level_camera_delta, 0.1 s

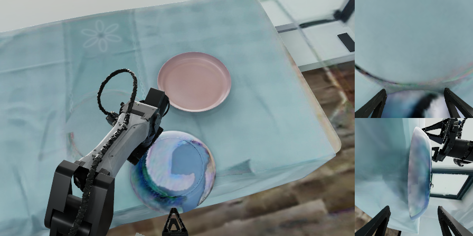R -10 799 135, -5 17 98, 2 -98 17, 75. L -116 795 342, -21 97 14, 56 0 83, 89. Camera 809, 0 88 48, 100 0 0

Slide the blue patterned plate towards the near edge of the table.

R506491501504498496499 L510498485495501497501
